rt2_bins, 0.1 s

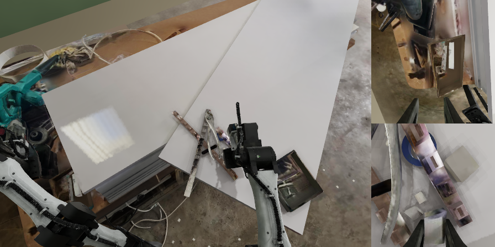R 429 15 232, 30 23 -93, 57 -82 -1, 26. L 60 607 279, 1 28 -96, 73 -66 -18, 32. Camera 97 52 970, 46 21 -86, 42 -91 0

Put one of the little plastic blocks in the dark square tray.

0 128 127 136 132 121 127 196 128 128 128 128 128 128 167
